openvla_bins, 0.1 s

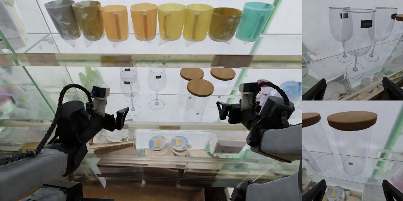R 306 10 603, -14 -46 88, 99 -8 11, 93. L -132 22 572, 41 -45 79, 91 26 -32, 93. Camera 513, -1 -72 -69

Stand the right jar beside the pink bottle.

128 126 130 129 128 128 255 129 127 131 128 128 129 255
